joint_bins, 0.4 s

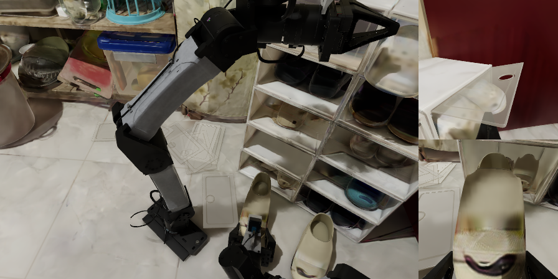R joints 92 122 52 34 57 29, 130 127 37, 82 46 -33, 50 -87 3, 77. L joints -29 81 122 -36 32 -4, 253 66 608, 48 -88 7, -88 -48 2, 0. Camera -196 5 786, 50 45 -74, 67 -74 0

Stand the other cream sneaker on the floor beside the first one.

129 128 128 127 129 129 179 129 130 131 123 130 127 0
